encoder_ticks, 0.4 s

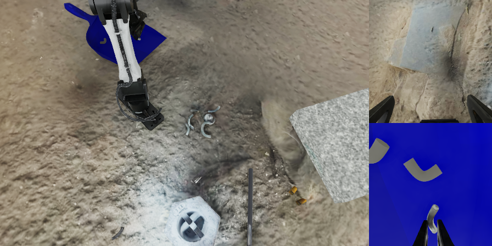R joints -127 106 65 -48 0 -52, -194 -652 21, -1 -1 -100, -97 -26 1, 12. L joints 12 78 98 -83 7 12, 280 439 309, 46 -2 -89, -2 -100 1, 94. Camera 151 -13 772, -27 -28 -92, -72 69 0
599,3256,2785,1500,2051,1452,12,2186,2934,3160,1098,2125,2180,94

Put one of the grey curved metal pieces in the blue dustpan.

600,3258,2787,1482,2054,1453,0,2186,2934,3160,1098,2125,2180,94
